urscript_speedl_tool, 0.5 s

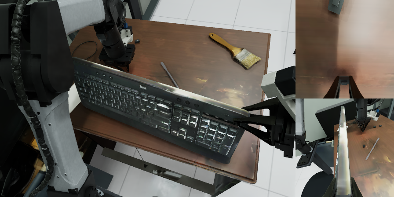R 116 401 159, -87 33 35, 44 23 87, 23. L -174 548 416, 0 100 -1, 97 -1 -24, 17. Camera 570, -15 87 47, 99 17 0

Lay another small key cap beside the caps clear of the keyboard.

speedl(in_tool([0.000, 0.000, 0.000, 0.00, 0.00, 0.00]), a=5) # right
rq_move(222) # right
speedl(in_tool([0.035, 0.010, -0.023, 0.02, 0.07, -0.41]), a=5) # left
rq_move(247) # left
